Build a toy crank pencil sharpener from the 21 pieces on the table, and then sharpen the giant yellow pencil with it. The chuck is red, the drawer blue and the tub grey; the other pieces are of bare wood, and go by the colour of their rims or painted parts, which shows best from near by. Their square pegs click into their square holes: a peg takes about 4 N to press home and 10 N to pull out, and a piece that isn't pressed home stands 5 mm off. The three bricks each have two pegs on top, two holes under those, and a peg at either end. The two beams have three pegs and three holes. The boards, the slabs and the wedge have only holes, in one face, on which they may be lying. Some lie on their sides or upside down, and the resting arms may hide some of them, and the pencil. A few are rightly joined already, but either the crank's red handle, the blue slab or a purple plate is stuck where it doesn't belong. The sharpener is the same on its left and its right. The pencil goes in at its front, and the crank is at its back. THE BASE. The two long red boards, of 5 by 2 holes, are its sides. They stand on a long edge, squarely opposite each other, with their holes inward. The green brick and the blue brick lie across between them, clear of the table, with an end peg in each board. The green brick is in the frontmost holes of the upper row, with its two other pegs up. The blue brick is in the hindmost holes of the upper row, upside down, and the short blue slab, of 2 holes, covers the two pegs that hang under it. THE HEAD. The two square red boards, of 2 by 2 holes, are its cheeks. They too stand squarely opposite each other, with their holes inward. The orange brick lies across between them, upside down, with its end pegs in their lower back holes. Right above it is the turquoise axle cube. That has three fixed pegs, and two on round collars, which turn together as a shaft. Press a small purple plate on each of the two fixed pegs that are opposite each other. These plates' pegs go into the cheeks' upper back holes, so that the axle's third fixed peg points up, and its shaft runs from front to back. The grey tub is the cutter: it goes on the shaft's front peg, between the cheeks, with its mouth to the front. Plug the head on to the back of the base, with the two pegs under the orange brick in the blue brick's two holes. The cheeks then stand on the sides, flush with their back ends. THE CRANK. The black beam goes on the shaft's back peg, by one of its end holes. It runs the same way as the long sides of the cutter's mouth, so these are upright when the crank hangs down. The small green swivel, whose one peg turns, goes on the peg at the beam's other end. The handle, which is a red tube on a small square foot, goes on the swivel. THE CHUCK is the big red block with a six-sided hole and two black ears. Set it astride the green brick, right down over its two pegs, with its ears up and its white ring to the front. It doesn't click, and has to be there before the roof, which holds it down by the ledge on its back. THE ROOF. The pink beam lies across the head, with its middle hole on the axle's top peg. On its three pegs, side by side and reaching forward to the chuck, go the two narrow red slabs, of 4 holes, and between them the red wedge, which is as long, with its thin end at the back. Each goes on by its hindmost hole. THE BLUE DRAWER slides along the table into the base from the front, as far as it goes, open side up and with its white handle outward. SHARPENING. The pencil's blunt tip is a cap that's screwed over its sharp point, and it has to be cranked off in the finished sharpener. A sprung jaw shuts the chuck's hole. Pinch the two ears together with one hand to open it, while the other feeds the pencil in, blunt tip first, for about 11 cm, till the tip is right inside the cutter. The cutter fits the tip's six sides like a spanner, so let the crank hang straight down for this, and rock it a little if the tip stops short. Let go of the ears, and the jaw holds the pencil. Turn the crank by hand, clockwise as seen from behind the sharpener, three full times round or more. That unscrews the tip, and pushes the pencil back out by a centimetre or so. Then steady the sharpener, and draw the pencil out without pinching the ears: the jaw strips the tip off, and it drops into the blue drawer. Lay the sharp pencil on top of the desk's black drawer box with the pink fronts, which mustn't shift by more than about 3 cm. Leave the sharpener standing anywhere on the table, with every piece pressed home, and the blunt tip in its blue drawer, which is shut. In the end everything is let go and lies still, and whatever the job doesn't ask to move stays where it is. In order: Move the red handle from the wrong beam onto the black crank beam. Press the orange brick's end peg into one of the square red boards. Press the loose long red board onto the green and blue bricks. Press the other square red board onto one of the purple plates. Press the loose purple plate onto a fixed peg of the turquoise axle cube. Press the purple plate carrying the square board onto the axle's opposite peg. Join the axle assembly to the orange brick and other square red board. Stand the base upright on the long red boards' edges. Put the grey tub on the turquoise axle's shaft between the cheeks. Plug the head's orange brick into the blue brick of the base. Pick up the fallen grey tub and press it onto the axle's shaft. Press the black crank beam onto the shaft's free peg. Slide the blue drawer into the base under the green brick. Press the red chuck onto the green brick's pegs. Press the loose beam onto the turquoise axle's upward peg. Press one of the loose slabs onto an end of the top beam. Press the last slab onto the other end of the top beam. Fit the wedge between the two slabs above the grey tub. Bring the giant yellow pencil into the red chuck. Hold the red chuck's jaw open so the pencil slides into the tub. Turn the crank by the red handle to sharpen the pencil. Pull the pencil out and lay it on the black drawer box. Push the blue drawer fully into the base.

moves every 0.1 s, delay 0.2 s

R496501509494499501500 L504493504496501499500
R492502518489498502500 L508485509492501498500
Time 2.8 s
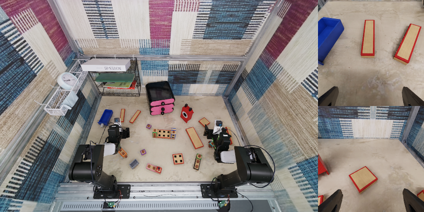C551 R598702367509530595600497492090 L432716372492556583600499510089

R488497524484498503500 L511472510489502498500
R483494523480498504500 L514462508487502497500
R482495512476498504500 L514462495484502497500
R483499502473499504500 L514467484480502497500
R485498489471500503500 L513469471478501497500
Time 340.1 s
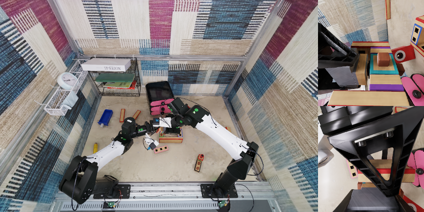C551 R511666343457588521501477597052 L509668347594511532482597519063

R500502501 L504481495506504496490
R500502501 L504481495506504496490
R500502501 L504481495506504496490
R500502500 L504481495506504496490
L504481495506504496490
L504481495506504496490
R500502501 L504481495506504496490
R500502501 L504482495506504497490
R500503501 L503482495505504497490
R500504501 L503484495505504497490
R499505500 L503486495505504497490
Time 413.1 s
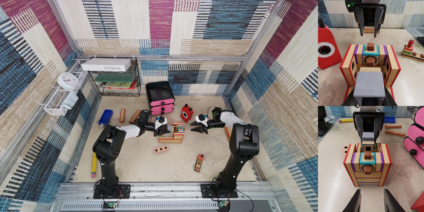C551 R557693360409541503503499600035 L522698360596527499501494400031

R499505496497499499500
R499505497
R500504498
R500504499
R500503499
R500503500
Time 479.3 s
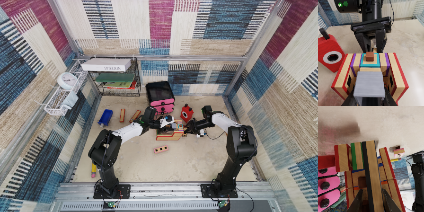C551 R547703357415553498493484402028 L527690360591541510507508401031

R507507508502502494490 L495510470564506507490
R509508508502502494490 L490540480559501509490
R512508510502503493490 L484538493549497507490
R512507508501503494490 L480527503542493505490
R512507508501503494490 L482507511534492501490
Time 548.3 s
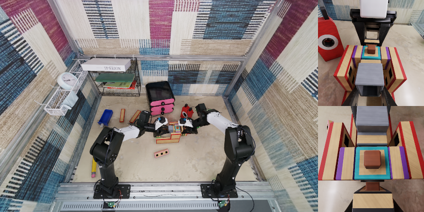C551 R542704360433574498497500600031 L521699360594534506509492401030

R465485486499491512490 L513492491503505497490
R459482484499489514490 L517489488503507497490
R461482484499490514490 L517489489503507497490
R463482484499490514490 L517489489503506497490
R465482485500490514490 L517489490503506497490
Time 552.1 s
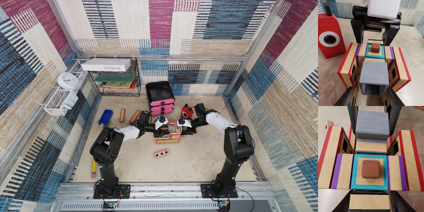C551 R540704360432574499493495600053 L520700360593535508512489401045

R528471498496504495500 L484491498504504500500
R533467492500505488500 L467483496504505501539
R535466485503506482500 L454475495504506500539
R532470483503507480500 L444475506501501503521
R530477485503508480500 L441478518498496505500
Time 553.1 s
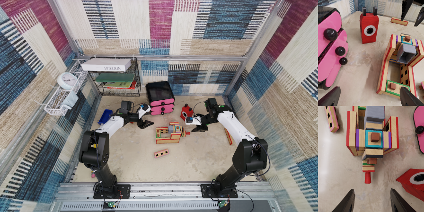C551 R556689358452587513496483599053 L489688378585545527535489407083

R505497495495505497500 L431532532479478517500
R504497495495505498500 L427530528479478516500
R504496495495505498500 L425530523479477516500
R504496496496505498500 L422531514478477516500
R503496496496505498500 L421531508478477515500
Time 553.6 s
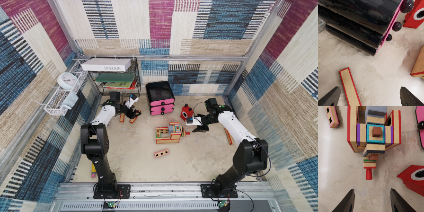C551 R557689357454588513496484599053 L461694398562566542567484427083

R503496496496505499500 L419530501477478515500
R503496496496505499500 L418530496477478514500
R503496496496505499500 L418531488476478514500
R503496496496505499500 L419531480476478513500
R503496496496505499500 L429531475477481512500
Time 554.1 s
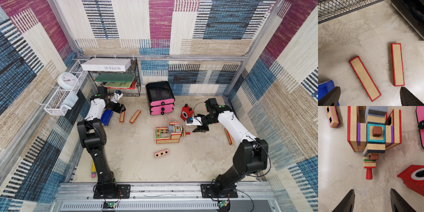C551 R557689357455588513496484599053 L427700406531584545591489459083

R503496496496505499500 L438529473478484510500
R502496496496505499500 L456530476482490507500
R502496496496505499500 L470531480485494505500
R502496496496504499500 L486532485488498502500
R502496497497504499500 L496532492491501500500
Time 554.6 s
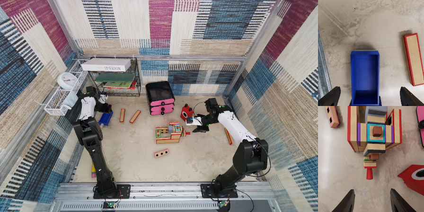C551 R557689357455588512497485599053 L400706403505594534599499488083

R502496497497504499500 L501526494493503498500
R502495498498504499500 L503521495494504498500
R502495498498503499500 L503517495495505498500
R502496498498503499500 L503515496496505498500
R502496498498503499500 L504515496496505497500
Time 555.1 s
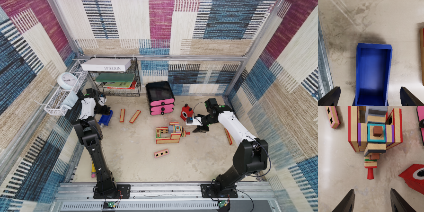C551 R557689357455588512498486599053 L396711401501596528600501493083

R502496498498503499500 L504515496496505497500
R502496498498503499500 L504515496496505497500
R502496498498503499500 L504515496496506497500
R502496498498503499500 L504515496496506497500
R501497499 L504513496496505498500
R501498499 L504509496497505498500
L504507496498505498500
L504507496498505498500
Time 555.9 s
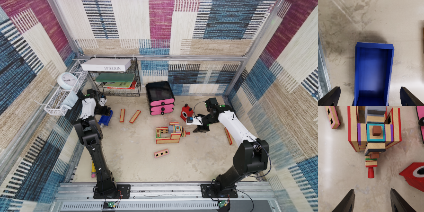C551 R558688356456589512500487599053 L396713401502596527600500493083

L504507496497505498500
L504507496497505498500
L504507496498505498500
L504507496498505498500
L504507496497505498500
L504507496498505498500
L504507496498505498500
L504507496498505498500
L503512498497505498500
L503516500497506499500
L503522501497505499500
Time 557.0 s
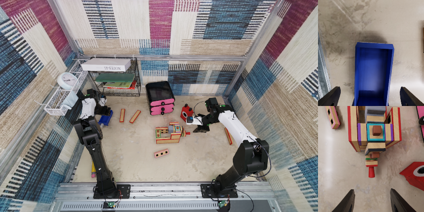C551 R558688356456589511501488599053 L396713401502596527600500493083

L503526503498505499500
L503525505499504499500
L504526504499504499500
L504523503498504499500
L505520502498504499500
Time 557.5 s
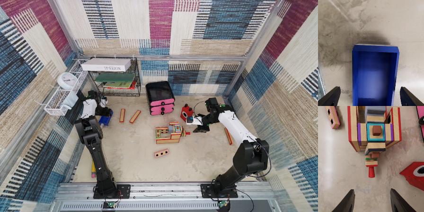C551 R558688356456589511501488599053 L396718402502597526600501491083

L504515501498504499500
L504511500498504499500
L504509499498503499500
L504508499498503499500
L504508499498503499500
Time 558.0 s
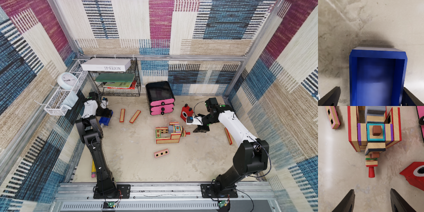C551 R558688356456589511501488599053 L396722402502597526600500491083

L504508499499504499500
L504508499499504499500
L504508498498503499500
L505508498498504499500
L505508497498504499500
L505508497498503499500
L504508497498503499500
L504507497498503499500
L504506498498503499500
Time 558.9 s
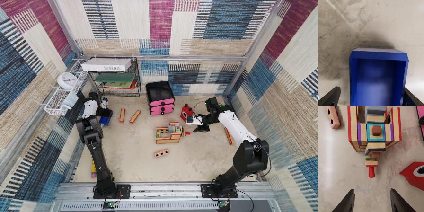C551 R558688356456589511501488599053 L396722403502597526600501491083

L505506498498504499500
L505506498498504499500
L504506497498503499500
L504506497498503499500
L504506497498503499500
L505506498498504499500
L505506498498504499500
L504506498498503499500
L504506497498503499500
L504506497498503499500
L504506498498503499500
L504506498498503499500
L504506498498503498500
L504506498498503498500
L504506498498503499500
L505506498498503499500
L505506498498503498500
L504506498498502498500
L504505498498502499500
L504505498498503499460
L504506498498502499460
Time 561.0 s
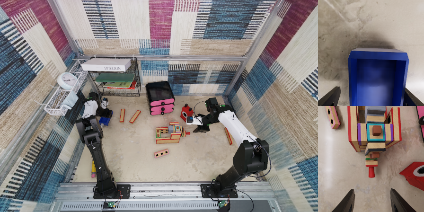C551 R558688356456589511501488599053 L396723403502597526600501490083

L504506497498502499460
L504506497498502499460
L504506497498502499460
L504505498498502499460
L504505498498502499490
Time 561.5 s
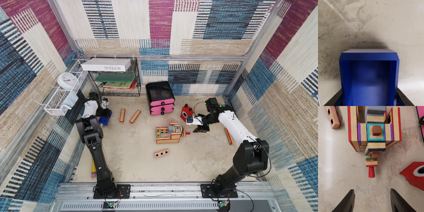C551 R558688356456589511501488599053 L396723403502597526600501490063

L504505498498502499490
L504505498498502499490
L504505498498502499490
L504505498498502499490
L503505498498502499490
L503505498498502499490
L503505497
L503505497
L503505497
L503505497
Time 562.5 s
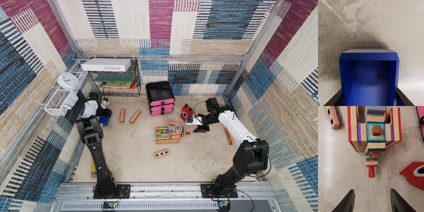C551 R558688356456589511501488599053 L396723403502597526599501489063

L503505497
L503505497
L503496491
L503487486
L507477474498494498490
L511466462499489499490
L517463450499478500490
L520462448502470502490
L516467458506468504490
L508471471511468506490
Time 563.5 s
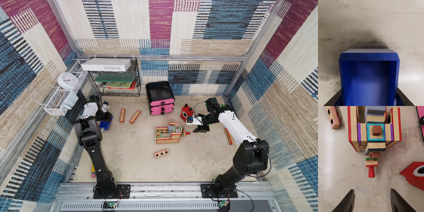C551 R558688356456589511501488599053 L402721388504598517600497497063

L497481490513474507490
L491490500513480506490
L488494510513486506490
L488494512512491506490
L489492510509493505490
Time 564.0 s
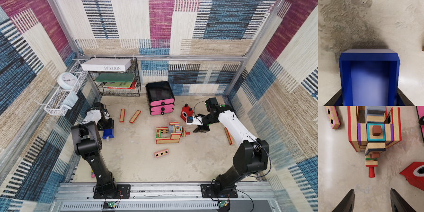C551 R558688356456589511501488599053 L409722373499599516597498523063

L490491507507494504490
L491490505506495504490
L492490504505495503490
L492489503505496503490
L492489503505496503490
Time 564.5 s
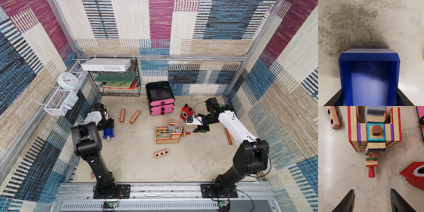C551 R558688356456589511501488599053 L408722375496598521597498526063

L492489503505496503490
L493489503505496503490
L493489503504496503490
L493489503504496503490
L492489503504496503490
L493489503504496503490
L493489503504496503490
L493489503504496503490
L493489503504496503490
L493489503504496503490
L493489503504496503490
L494489503504497503490
L495489503504498502490
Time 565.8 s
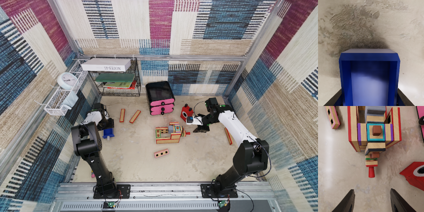C551 R558688356456589511501488599053 L407722375495598521596499527063

L496489503504499502490
L497489503504499502490
L497489503504500502490
L497489503504500502490
L497489504504500502490
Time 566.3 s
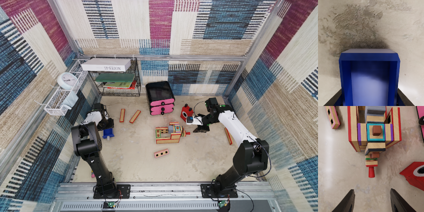C551 R558688356456589511501488599053 L407723375494598521596499529063

L498489504504500502490
L497489504504500501490
L497489503504499501490
L497489504504500501490
L498489504504500501490
L498489504504500501490
L498489504504500501490
L498489504504500501490
L498489504504500501490
L498489504504500501490
L498492504503500501490
L499496503
L499499502
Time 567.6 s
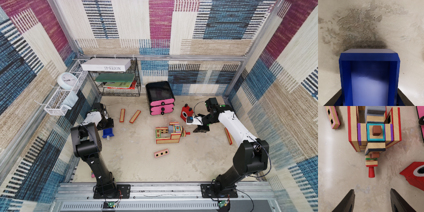C551 R558688356456589511501488599053 L407720375493597524596499529063

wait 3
L499502502
L499504502
L499506502
L499508501499499500490
L499510500
L499512500
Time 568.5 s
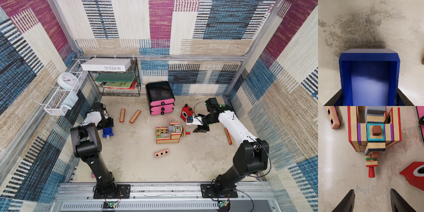C551 R558688356456589511501488599053 L406720376493597525596499529063

L499512500
L500512499
L500512499
L500512498
L500512498
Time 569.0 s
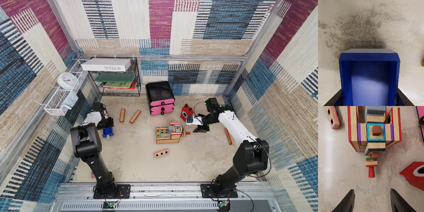C551 R558688356456589511501488599053 L406720377493596526596499529063

L500512498497500500490
L500512498497500500490
L500512498497500500490
L500512498
L500512498
L500511498
L500509498
L501504499
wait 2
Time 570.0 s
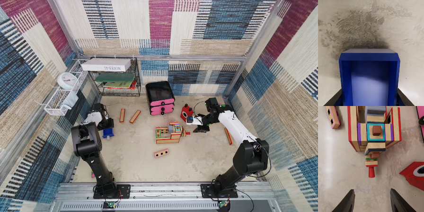C551 R558688356456589511501488599053 L406723376493597524596500529063

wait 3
L500501500500500500522
L500501500500500500522
L500501500500500500520
hold
L500502499
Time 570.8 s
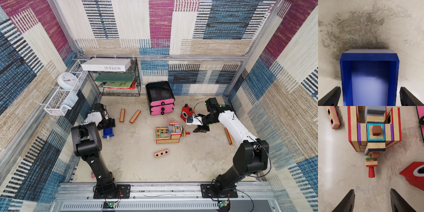C551 R558688356456589511501488599053 L406723376492597524596500530083

L500502498
L501502498
L501502498
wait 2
L501493498
L502486496
L502479494
L503472494
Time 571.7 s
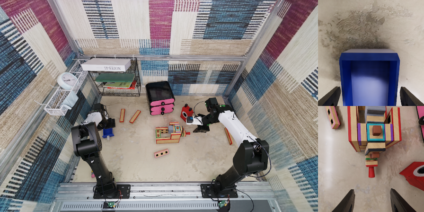C551 R558688356456589511501488599053 L406723376492597524596500530083

L502464495
L502457497
L501456496504500501500
L502458493505500501500
L505462482509500502500
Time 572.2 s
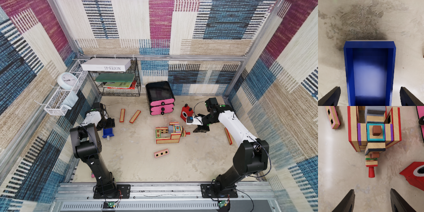C551 R558688356456589511501488599053 L407718373493597522596500529083

L508465473514500503500
L511472461519500504460
L510476461524500506460
L509485464528500507469
L508491468530501508490
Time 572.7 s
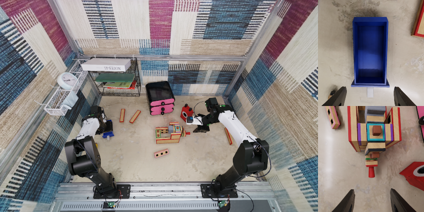C551 R558688356456589511501488599053 L410709361490594531595500530055

L507499476530501508495
L506503482529502508500
L502504498525503507500
L499503510521503506500
L495498523517503504500
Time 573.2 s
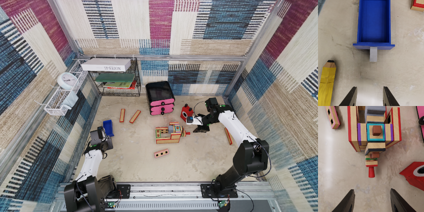C551 R558688356456589511501488599053 L414715341483582555595498531035

L494495527513503503500
L495491524511503503500
L496488518509503503500
L498485513509502502500
L499488510507502502500
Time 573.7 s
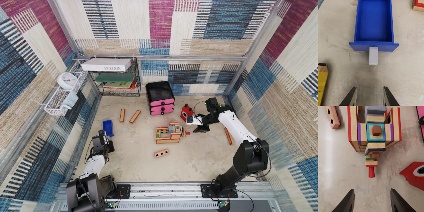C551 R558688356456589511501488599053 L414720343482576563595497531035

L500490508505502501500
L500491507505502501500
L501491507505502501500
L501491507505502501500
L501491506504502501500
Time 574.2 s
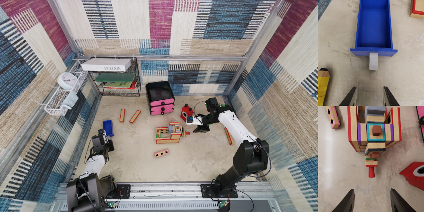C551 R558688356456589511501488599053 L413719345481574565595498531035

L500492506504502501500
L500492506504502501500
L501492506504502501500
L501492506504502501500
L501492506504502501500
L500491506504502501500
L500492506504502501500
L500492505504502501500
L501492505504502501500
L501492505504502501500
L501493505503502501500
L501493505503502501500
L501493505503502501500
L501493504503502500500
L500493504503502500500
L501493505503502501500
L500493504503502501500
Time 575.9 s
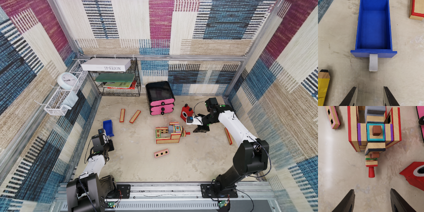C551 R558688356456589511501488599053 L413718345481573565595497530035

L500493504503502501500
L500493504503502501500
L499498510503501501500
L497503515503501501500
L496508519503501500500
L494509521504500501500
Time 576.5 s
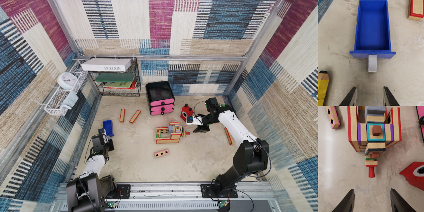C551 R558688356456589511501488599053 L413719346482573566595497530035

L494504523505500501500
L494501524506501502500
L494497521506501502500
L496499516504500501500
L498499510
